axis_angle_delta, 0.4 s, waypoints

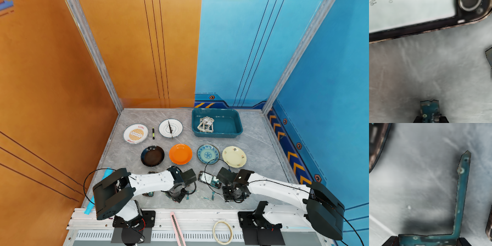R 95 -177 20, -2 -1 -100, 7 -100 1, 46. L 103 109 13, -1 2 -100, -58 -82 -1, 14. Camera -125 64 874, 65 0 -76, 1 -100 0

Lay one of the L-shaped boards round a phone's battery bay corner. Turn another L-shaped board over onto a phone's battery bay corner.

right position: 8.2 -7.3 10.8; rotation: 0.25 -0.24 0.94 1.9; gripper: 4.0
left rotation: -0.35 0.69 0.64 0.1; gripper: 0.8
